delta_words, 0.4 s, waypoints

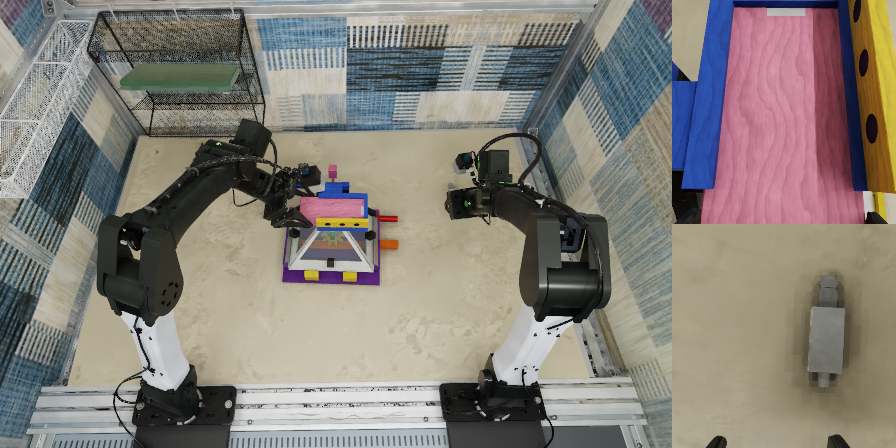R 285 840 551, -15 85 50, 98 5 20, 45. L -73 729 470, 71 71 -1, -3 2 -100, 69. Camera 898, -2 86 51, 100 2 0

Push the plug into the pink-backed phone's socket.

R right 20 up 17 away 8 tipaway 6 cw 4 tipright 3 open 1 L right 2 down 1 cw 1 tipright 1 close 41
